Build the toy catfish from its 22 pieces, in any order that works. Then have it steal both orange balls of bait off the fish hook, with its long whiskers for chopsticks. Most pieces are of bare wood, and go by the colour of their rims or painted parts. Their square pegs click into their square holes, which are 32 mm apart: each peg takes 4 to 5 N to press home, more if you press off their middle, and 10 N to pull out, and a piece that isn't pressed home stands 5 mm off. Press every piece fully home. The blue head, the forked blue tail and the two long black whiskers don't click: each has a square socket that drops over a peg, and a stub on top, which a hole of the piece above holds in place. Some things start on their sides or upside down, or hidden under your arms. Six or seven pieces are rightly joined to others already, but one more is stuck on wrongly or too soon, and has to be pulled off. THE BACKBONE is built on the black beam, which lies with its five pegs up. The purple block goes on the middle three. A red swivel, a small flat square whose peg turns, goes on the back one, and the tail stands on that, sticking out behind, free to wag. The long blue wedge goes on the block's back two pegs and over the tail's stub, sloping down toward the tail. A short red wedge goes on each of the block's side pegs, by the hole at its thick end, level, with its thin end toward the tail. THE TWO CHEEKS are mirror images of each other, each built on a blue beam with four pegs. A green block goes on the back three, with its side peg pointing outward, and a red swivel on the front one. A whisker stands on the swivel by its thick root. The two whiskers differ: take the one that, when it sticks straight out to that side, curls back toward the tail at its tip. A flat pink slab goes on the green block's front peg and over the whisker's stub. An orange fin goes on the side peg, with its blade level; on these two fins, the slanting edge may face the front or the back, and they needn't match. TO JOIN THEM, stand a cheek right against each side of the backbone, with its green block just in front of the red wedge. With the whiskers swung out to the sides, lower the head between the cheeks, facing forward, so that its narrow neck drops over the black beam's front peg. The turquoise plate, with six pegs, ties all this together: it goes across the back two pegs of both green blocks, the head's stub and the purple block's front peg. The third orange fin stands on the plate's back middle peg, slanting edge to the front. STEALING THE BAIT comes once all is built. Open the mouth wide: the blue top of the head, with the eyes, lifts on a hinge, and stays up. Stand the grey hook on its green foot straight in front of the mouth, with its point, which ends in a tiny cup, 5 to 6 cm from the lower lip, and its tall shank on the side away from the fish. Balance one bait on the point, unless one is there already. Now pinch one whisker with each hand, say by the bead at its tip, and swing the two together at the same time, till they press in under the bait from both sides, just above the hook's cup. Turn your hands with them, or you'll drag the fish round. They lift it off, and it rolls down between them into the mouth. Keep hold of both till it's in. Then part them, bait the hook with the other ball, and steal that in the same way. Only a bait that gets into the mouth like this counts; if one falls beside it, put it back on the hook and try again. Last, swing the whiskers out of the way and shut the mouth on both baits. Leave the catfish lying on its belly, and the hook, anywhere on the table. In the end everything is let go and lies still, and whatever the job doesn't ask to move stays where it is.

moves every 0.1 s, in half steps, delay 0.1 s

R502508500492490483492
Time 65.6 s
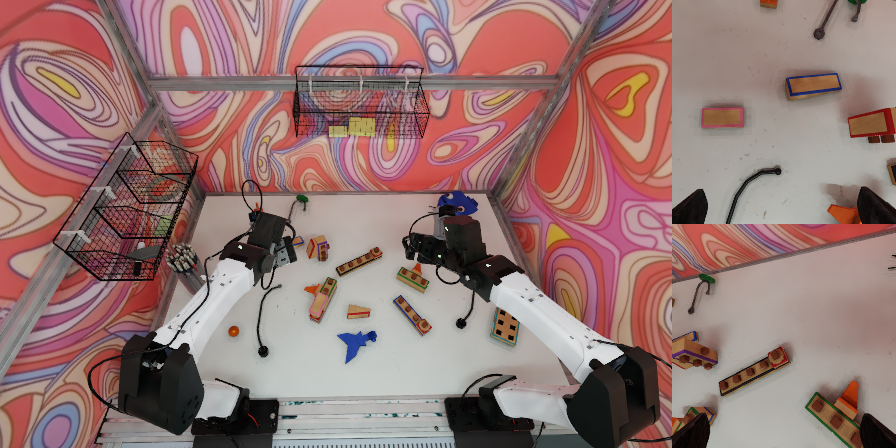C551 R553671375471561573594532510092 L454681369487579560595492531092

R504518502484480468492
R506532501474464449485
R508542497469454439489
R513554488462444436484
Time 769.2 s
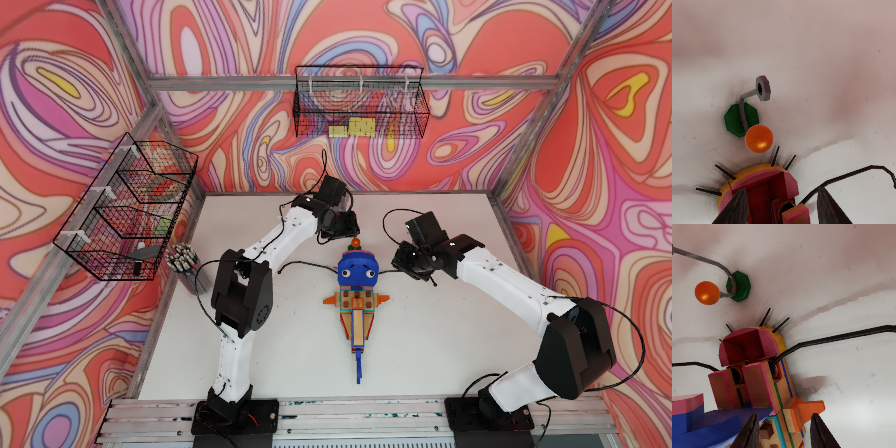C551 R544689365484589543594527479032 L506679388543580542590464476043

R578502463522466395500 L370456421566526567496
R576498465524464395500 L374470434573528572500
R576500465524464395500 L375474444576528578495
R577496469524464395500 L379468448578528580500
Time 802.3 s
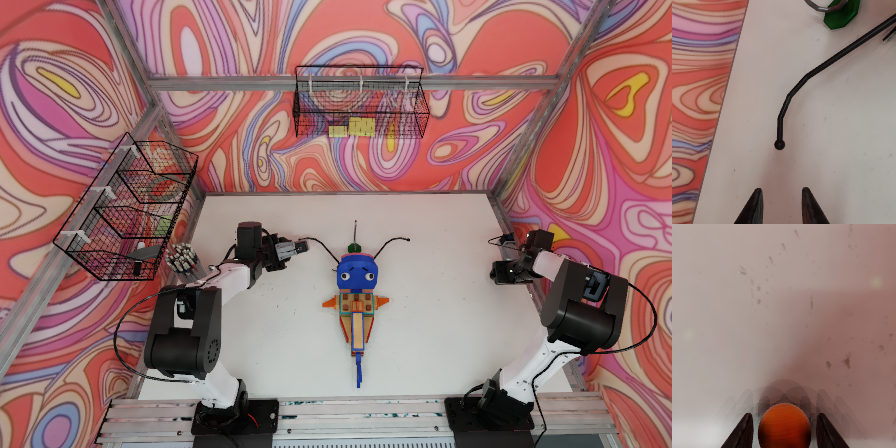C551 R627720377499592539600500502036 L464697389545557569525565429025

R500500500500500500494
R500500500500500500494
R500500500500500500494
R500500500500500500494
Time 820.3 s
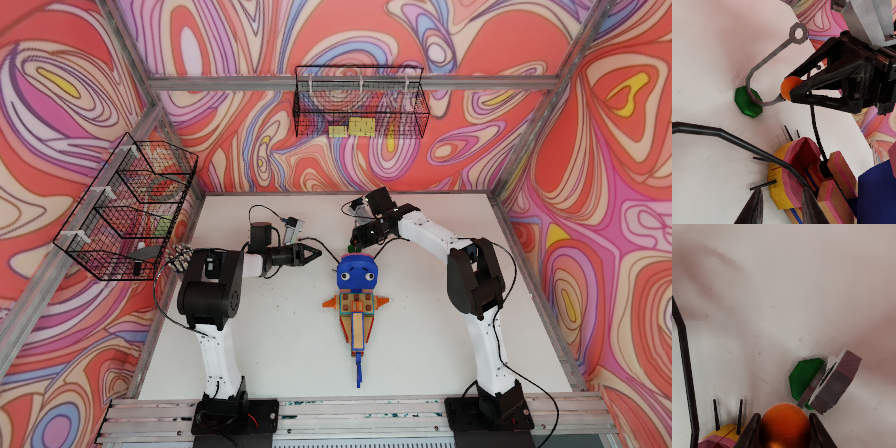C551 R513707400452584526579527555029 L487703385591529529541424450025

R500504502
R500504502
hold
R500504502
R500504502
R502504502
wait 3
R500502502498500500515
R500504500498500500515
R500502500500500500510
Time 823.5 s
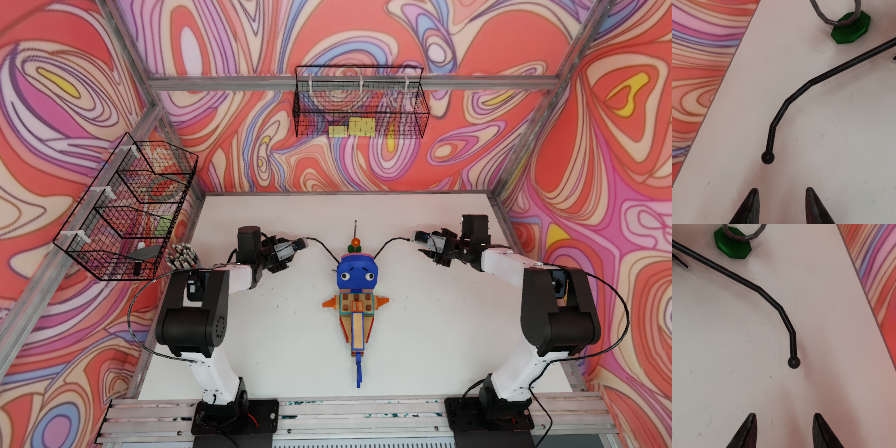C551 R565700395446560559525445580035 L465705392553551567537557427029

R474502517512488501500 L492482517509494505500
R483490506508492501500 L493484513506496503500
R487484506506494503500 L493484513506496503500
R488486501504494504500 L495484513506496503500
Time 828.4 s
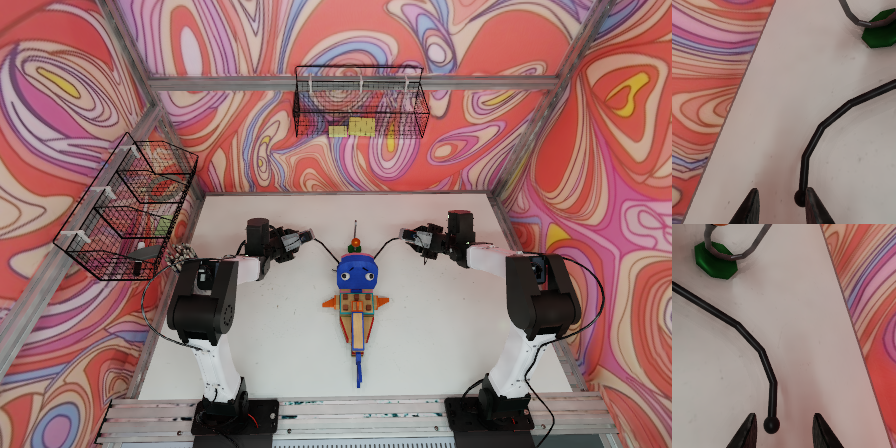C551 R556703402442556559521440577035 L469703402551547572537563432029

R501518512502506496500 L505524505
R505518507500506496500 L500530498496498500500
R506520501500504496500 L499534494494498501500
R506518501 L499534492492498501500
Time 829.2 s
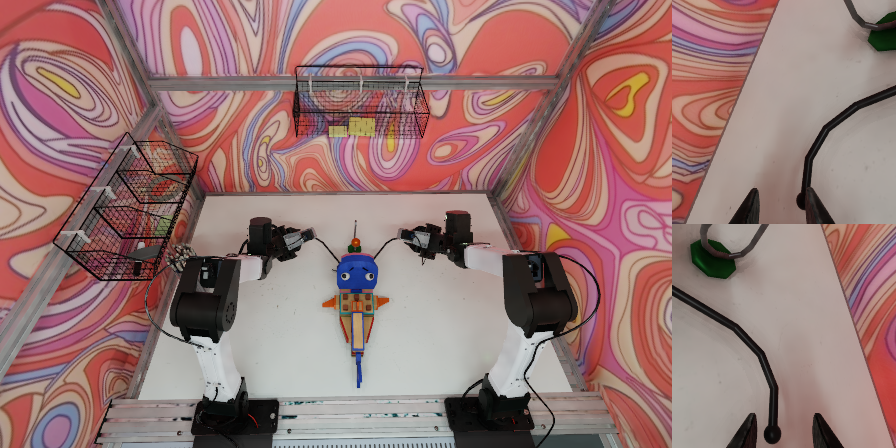C551 R555704402442556559522440577035 L470703403551546572537564433029

R506518501 L499536490492500501500
R504514500 L499534490492500501500
R504510498 L499534490492500501500
R502506498 L497530490492500501500
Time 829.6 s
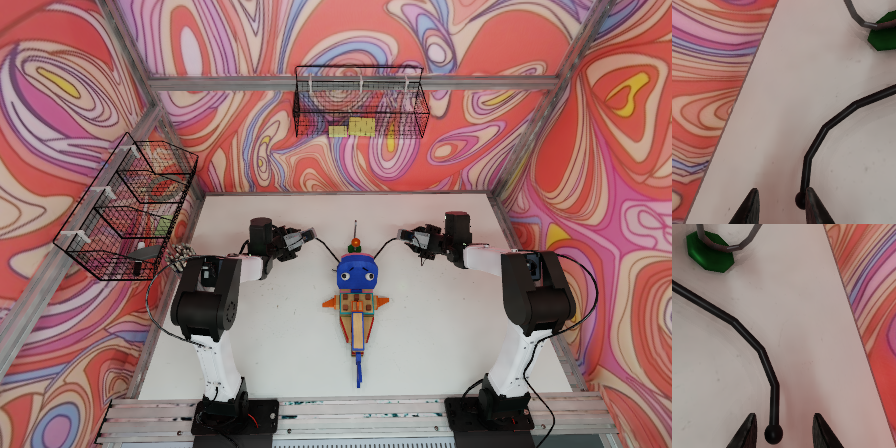C551 R556706403443556560522440577035 L470705403551547572537564432029

R502506496 L497526490492500501500
R502508496 L497518492
R502508496 L497516492
R502506496 L497516492
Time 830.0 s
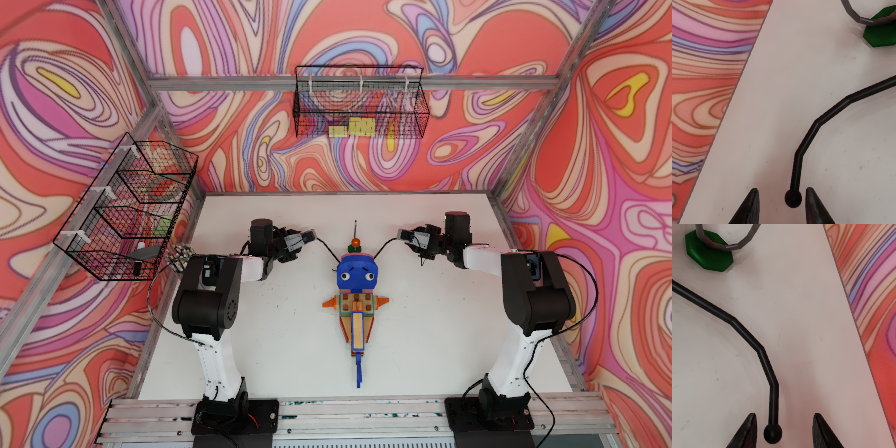C551 R556706403443556560522440577035 L470705403551547572537563432029

R502506496 L499516492
R502506496 L499516490
R502506496 L499516492
R502506496 L497516492
R502506496 L497516492
L497516492
L499516492
L499516492
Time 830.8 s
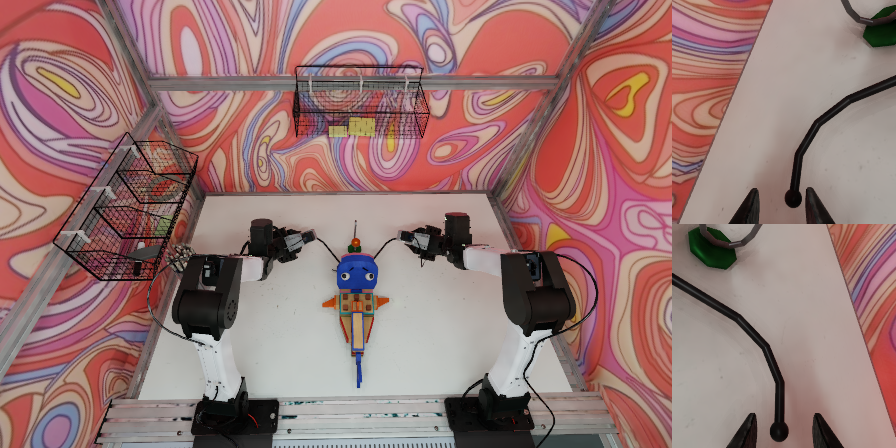C551 R556706403444557560522440577035 L470706403551547572537563432029

L499516492
L504516496496502500500
L506514501496506502500
L508512503496508502500
L506504503498506502500
L507492505502506500500
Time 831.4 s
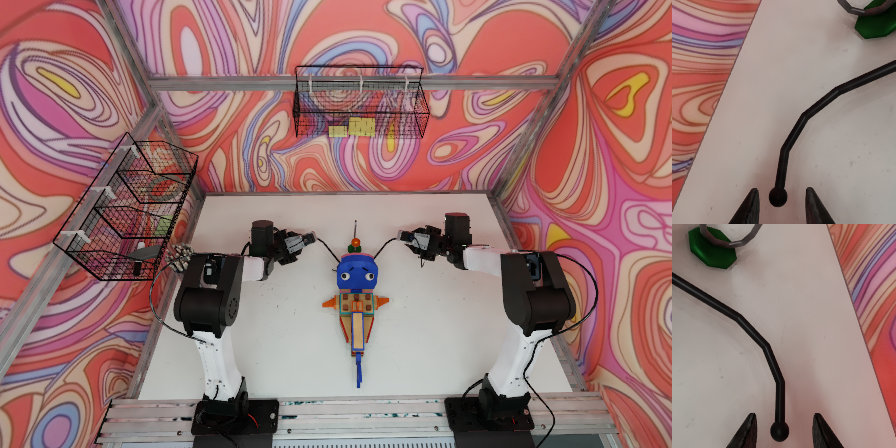C551 R556706402444557560522440577035 L470709402551550570536561429029

L507488505504506500500
L507486505504506500500
L507486505504506500500
L507486505504506500500
L507486507504506500500
L509486507504506500500
L509486507504506498500
L507488505504506498500
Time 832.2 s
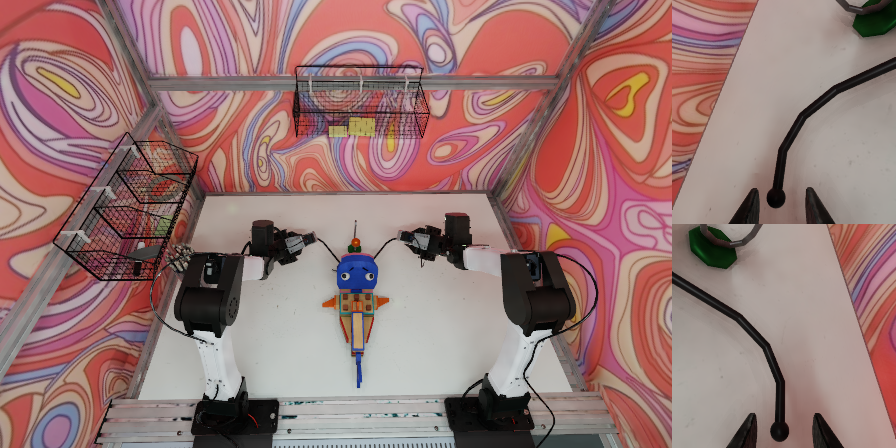C551 R556706402444557560522440577035 L470709402551550569535561429029

L507488505504504498500
L507488505504504500500
L507488505504504500500
L505488505
L505488505
L505488505
L505488505
L505490505
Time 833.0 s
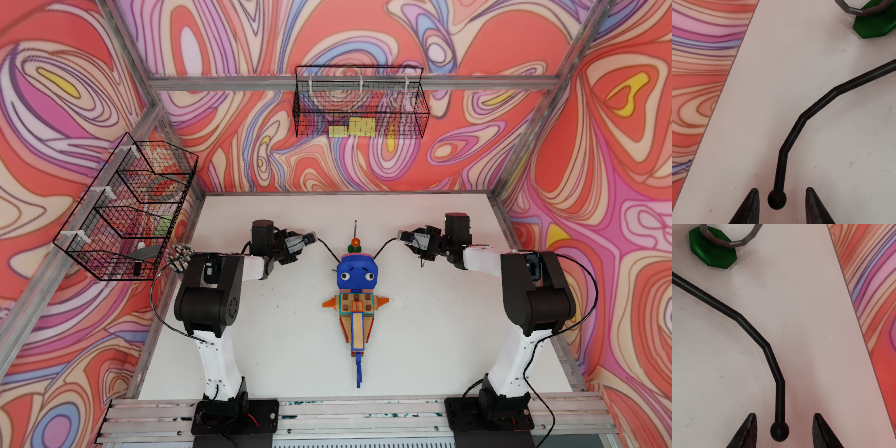C551 R556706402444557560522440577035 L471708403552550569535562430029

L504492504
hold
hold
hold
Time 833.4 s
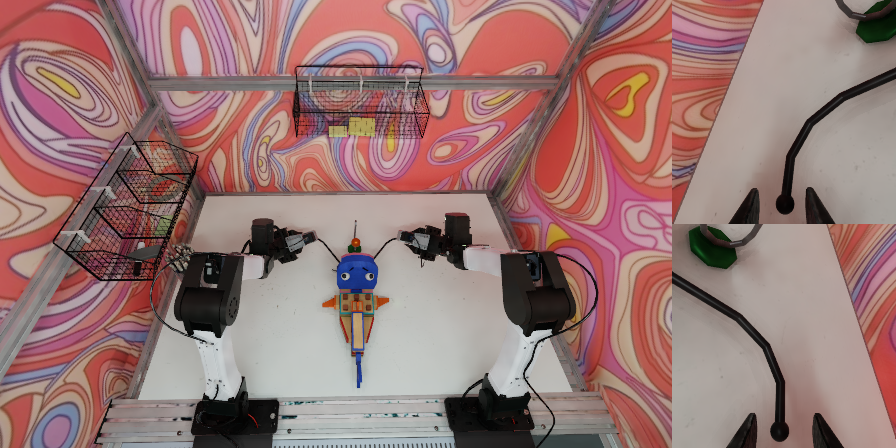C551 R556707402444557560522440577035 L471707403553549569534562430029

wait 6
R498504498
R498506498
R498504498
hold
hold
hold
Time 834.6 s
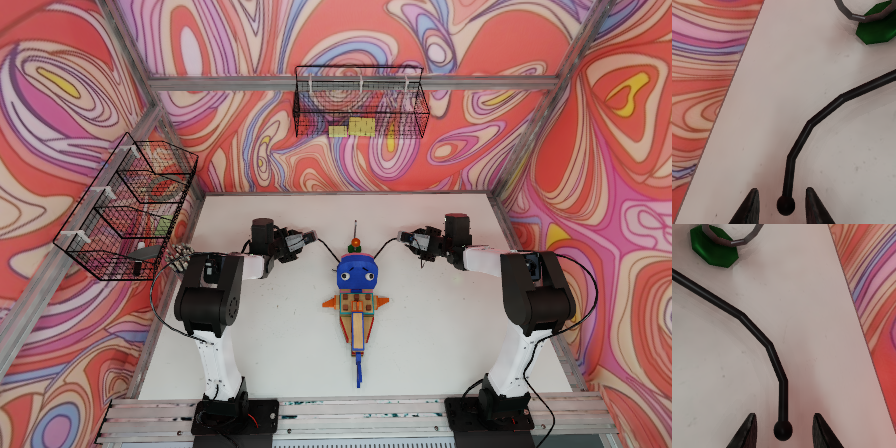C551 R556707402444557560522440577035 L471707403553549569534562430029

hold
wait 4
R500502500500502500495 L500500500500500500495
R500502500500502500495 L500500500500500500495
R500502500498502500490 L500500500500500500490
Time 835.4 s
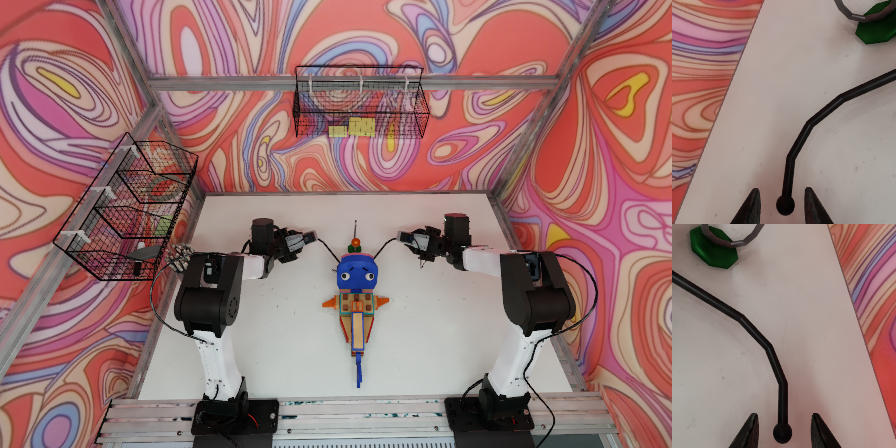C551 R556707402444557560522440577029 L471707403553549569534562430023

R500500500498500500490 L500500500500500500490
R500500500498500502490 L500500500500500500490
R500500500498500502490 L500500500500500500491
R500500500498500502490 L500500500500500500493
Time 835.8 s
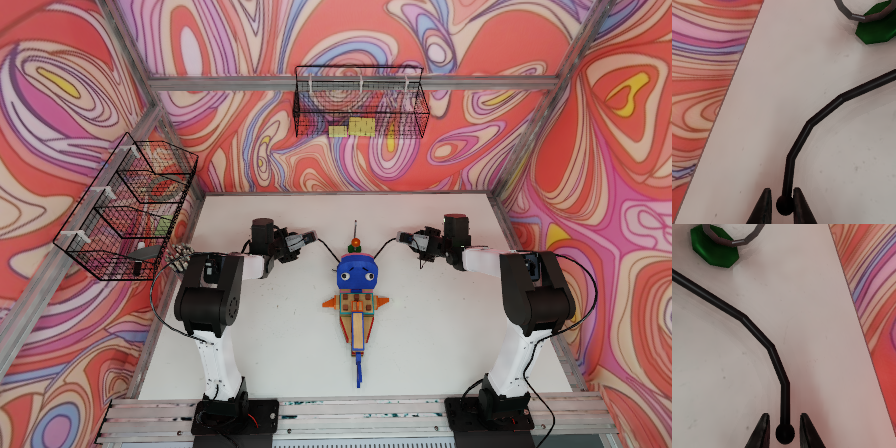C551 R556707402444557560522440577013 L471707403553549569534562429010

R500500500498500502492 L498500500500500500495
R500500500498500502495 L498500500500500500495
R500500500498500500495 L498500500500500500495
R500500500498500500495 L500500500500500500505
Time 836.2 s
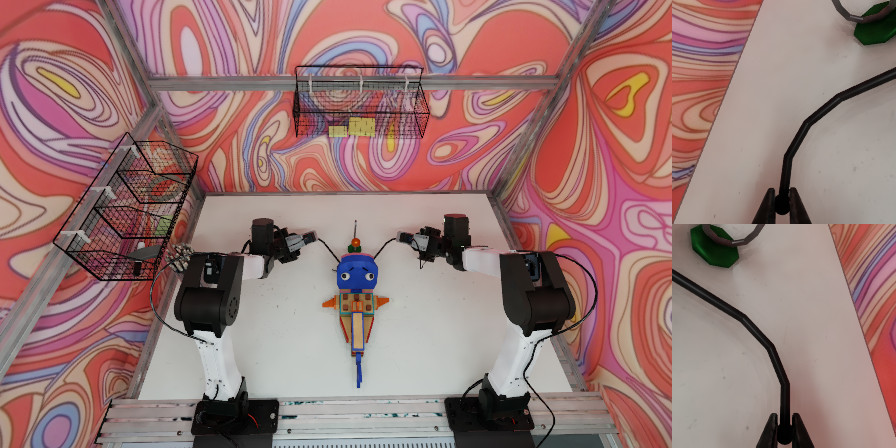C551 R556707402444557560522440577010 L471707403553549569534562429010

R500500500498500500495
R500500500498500502505
hold
R497494506498496500500 L509496505500506500500
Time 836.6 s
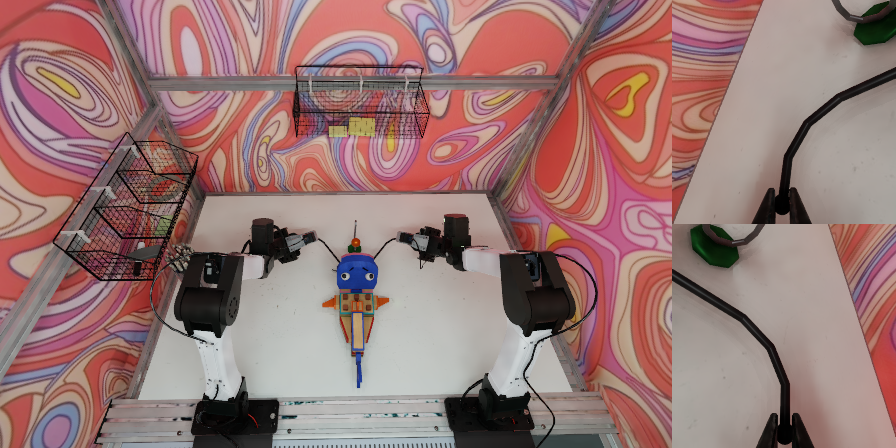C551 R556707402444557560522440577010 L471707403553549569534562429010

R491486513498492500500 L517490510500512498500
R478488521498480500500 L530494517500524498500
R469488524500472500500 L540498517498532498500
R455492527498460502500 L557502520496544496500
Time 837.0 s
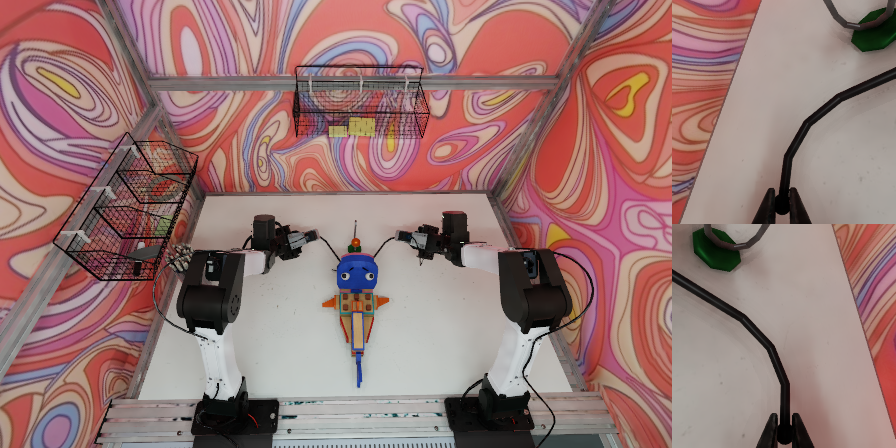C551 R553707405440558556516441579010 L475707406559549564527563427010

R444494525498454502500 L569504518494552497500
R437494526496450502500 L576506515494554497500
R436494520496448500500 L578506509492554497500
R441494515498456500500 L567504506494546499500
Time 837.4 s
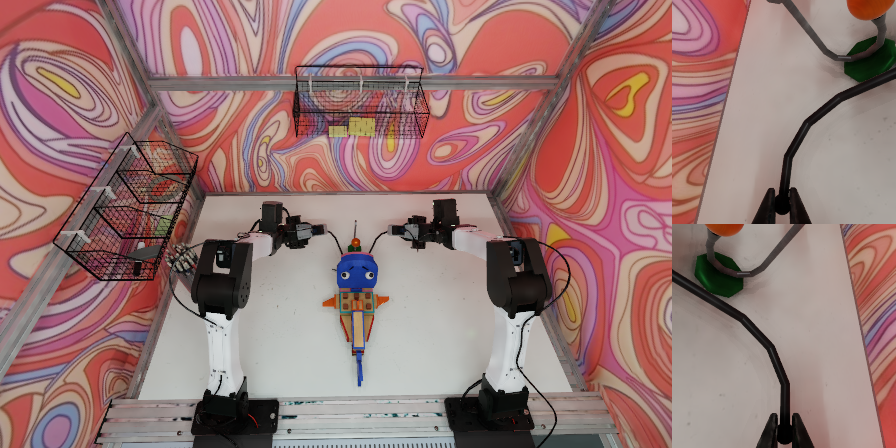C551 R543707412428558539496440580010 L486706414574549546506563423010

R451492510498462500500 L557504503494540499500
R466492506498474502500 L540504499494528499500
R475490507500480502500 L528502501496518498500
R488496501500490502500 L516508496494508499500
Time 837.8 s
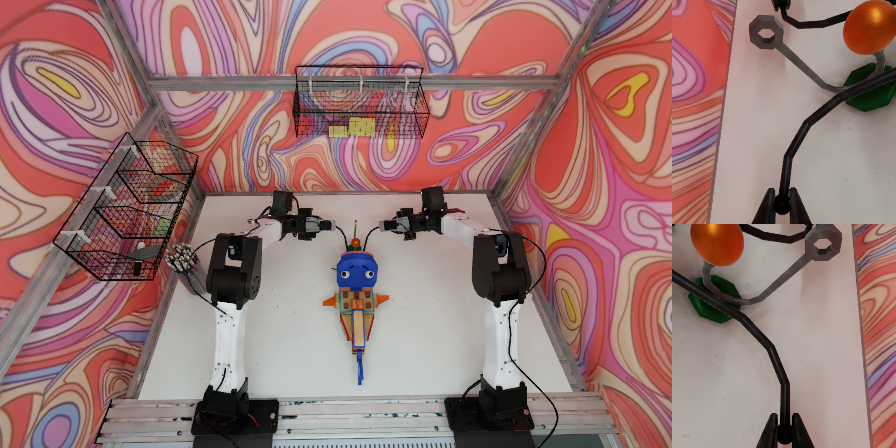C551 R537707415424558530486440579010 L493706416580549535495564423010

R496498500 L507512493494504497500
L501512494494502497500
L501512494496500496500
L503512494496502496500
L503512494494502497500
L503512494494502497500
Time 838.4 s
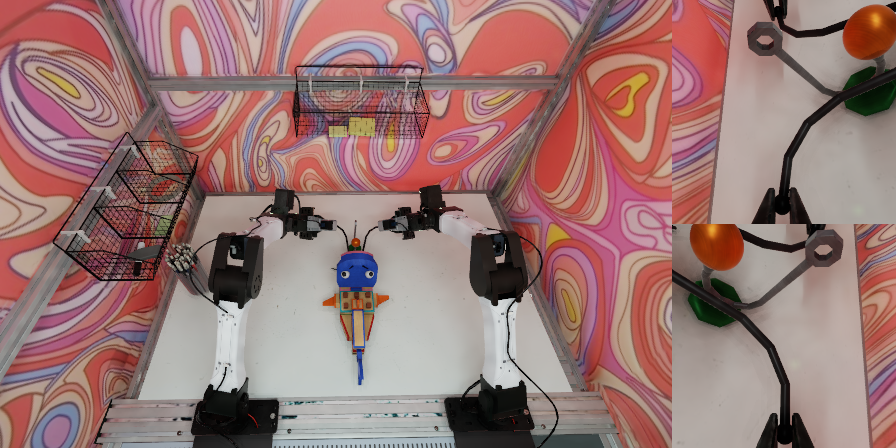C551 R537707415424558530486440579010 L493706416580549535495564423010

L503512494494502497500
L503512494494502497500
L503512494494500497500
L503510494
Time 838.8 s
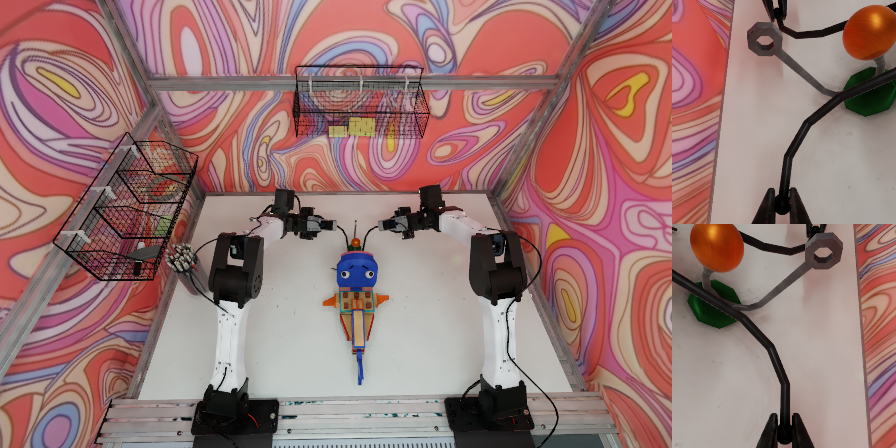C551 R537707415423557529485440578010 L494706416580549535495563423010

L501510492
L501508494
L501508494
L501508494
L501508494
L501508494
L501508492
L501508494
L499508494
L501508494
R494502499498496500500 L507508495496504498500
R486502502498492500500 L514506496496508500500
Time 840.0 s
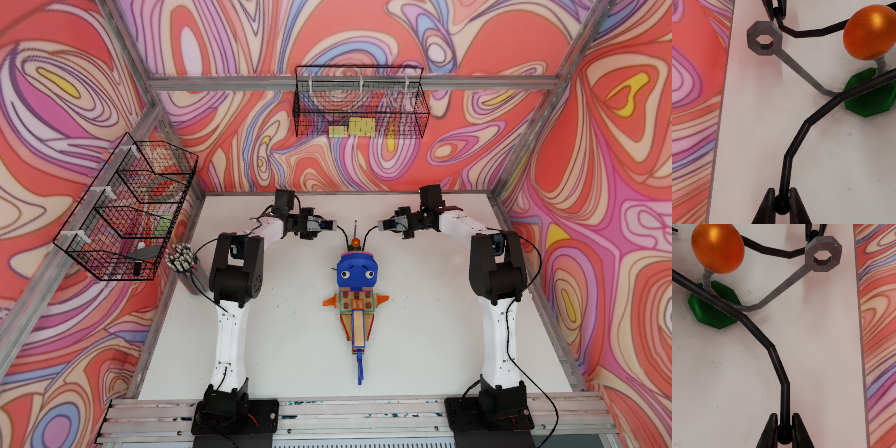C551 R537706415423557529484440578010 L494707416580549534495563422010

R482502504498490500500 L516506498498512500500
R481502506500490500500 L516502500498512500500
R481500506502490500500 L516498498500512502500
R481498506502490500500 L516500498500512502500
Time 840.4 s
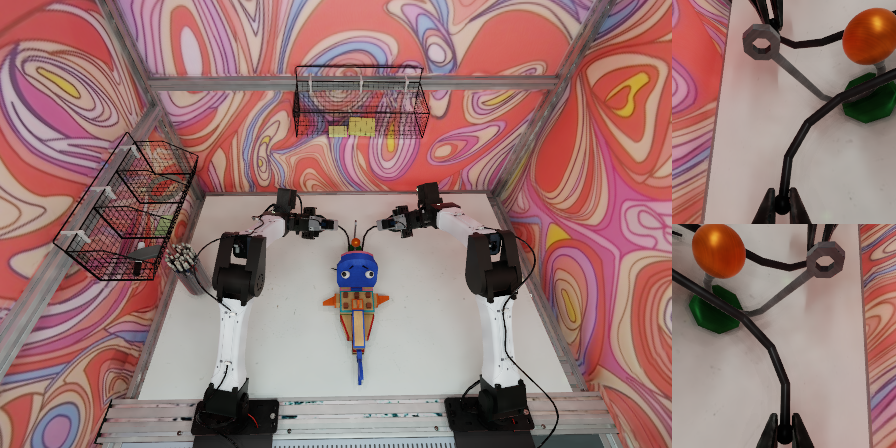C551 R534707416422557524481441578010 L496707417583548530492562422010

R481498506502490500500 L516498498500512502500
R483500506502490500500 L514498498500512502500
R485500506502492500500 L512498499500510504500
R485498506502492500500 L510498497500508504500
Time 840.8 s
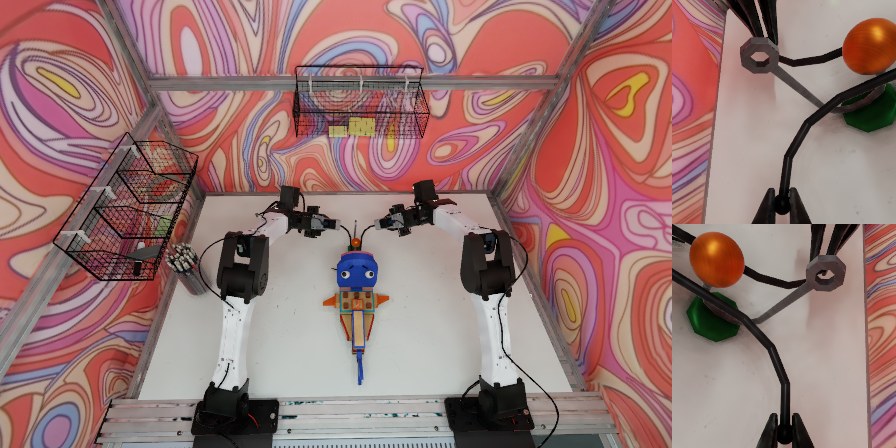C551 R532707416420557519476441577010 L499707417584548525488562422010

R487498506502494500500 L508500497500508504500
R489498505502494500500 L508500497500508502500
R491498505 L508500497500506502500
R491498505 L506498497500506502500
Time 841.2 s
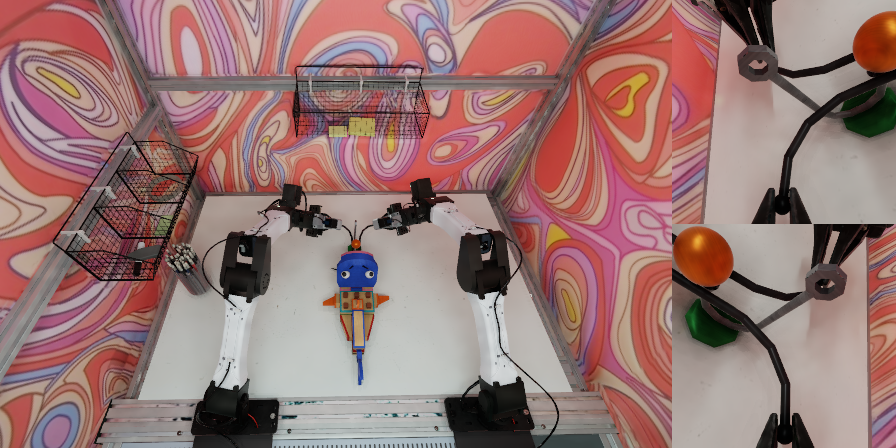C551 R530707417420557517474441576010 L500708418585548523486561422010

R495498505 L504496496
R495498505 L504498496
R495498505 L502498496
R495500505 L500498496
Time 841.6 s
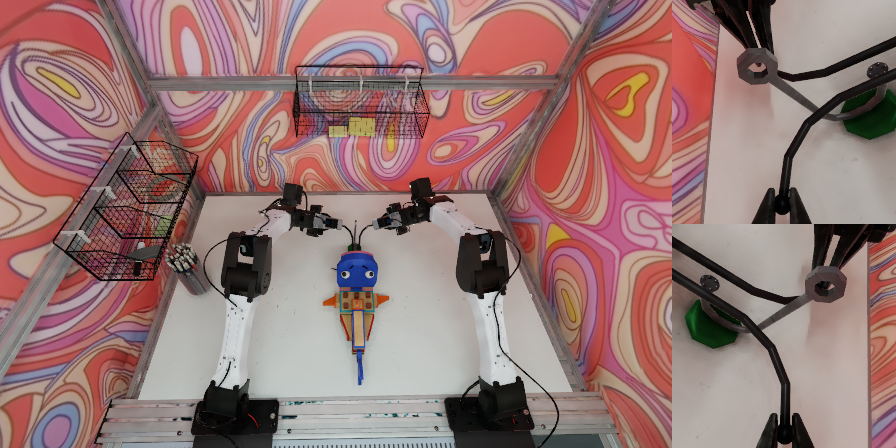C551 R530707417420557517474441576010 L500708418585548522485561423010

R495500505 L500498496
R495500505 L500498496
R495500505 L502498496
R495500505
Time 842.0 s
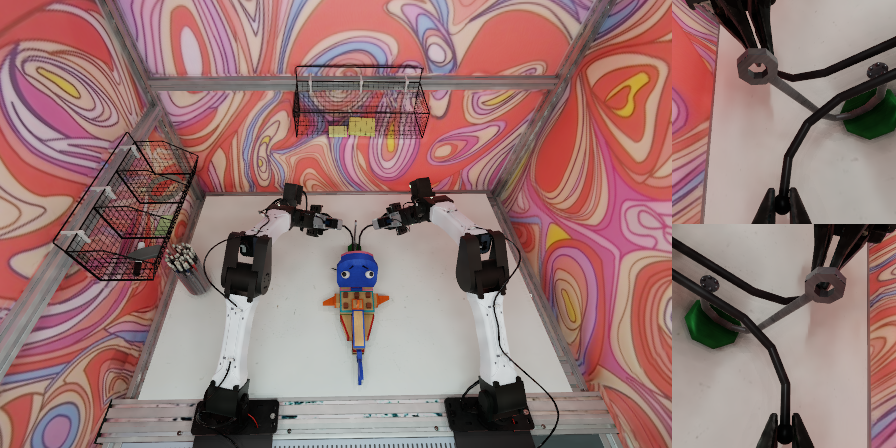C551 R530707417419557516474441576010 L500707418585548522485562423010

R496500504
R496500504
R496500504
R498500504
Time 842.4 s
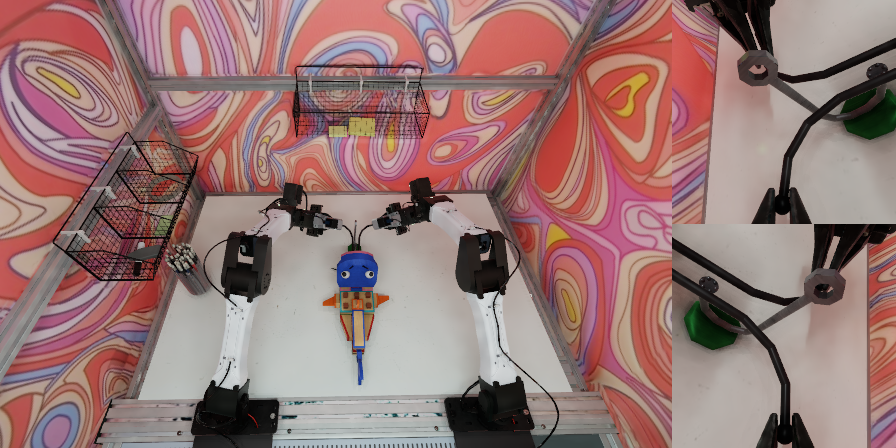C551 R530707417419557516474440576010 L500707418585548522484562423010

hold
hold
R498500504
hold
